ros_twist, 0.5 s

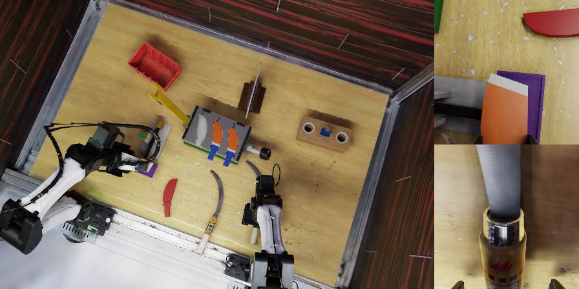R 159 -255 21, -17 -2 -98, 12 -99 0, 61. L 205 185 90, 20 -49 -85, -98 -8 -18, 31. Camera 69 -144 1469, 20 7 -98, 33 -94 0

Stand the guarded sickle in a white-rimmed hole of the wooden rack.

right_twist: {linear: {x: 0.001, y: -0.001, z: 0.001}, angular: {x: 0.01, y: 0.00, z: -0.01}}
right_gripper: {position: 0.000}
left_twist: {linear: {x: 0.000, y: 0.000, z: 0.000}, angular: {x: 0.00, y: 0.00, z: 0.00}}
left_gripper: {position: 0.000}
